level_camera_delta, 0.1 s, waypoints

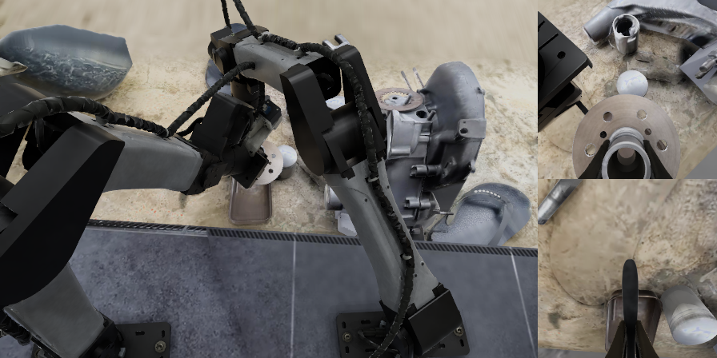R -28 679 423, -1 100 -3, 100 1 8, 10. L -5 615 327, 41 79 45, 74 0 -68, 30. Camera 775, 3 91 41, 100 -3 0

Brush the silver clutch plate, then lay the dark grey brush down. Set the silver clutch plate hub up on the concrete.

R494499498500500500490 L440509492499500500470
